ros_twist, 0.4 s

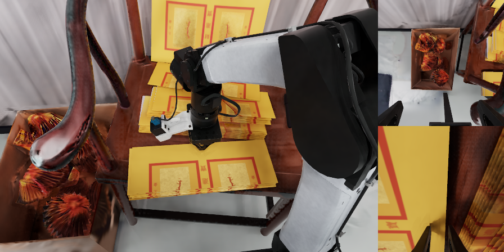R 288 -110 40, -3 -2 -100, 100 -1 -3, 24. L 279 277 314, 45 0 -89, 0 -100 0, 95. Camera -28 -23 562, 57 -10 -81, -11 -99 4

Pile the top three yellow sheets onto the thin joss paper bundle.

right_twist: {linear: {x: 0.001, y: -0.001, z: -0.013}, angular: {x: 0.00, y: 0.00, z: 0.00}}
right_gripper: {position: 0.023}
left_twist: {linear: {x: 0.000, y: 0.000, z: 0.000}, angular: {x: 0.00, y: 0.00, z: 0.00}}
left_gripper: {position: 0.095}
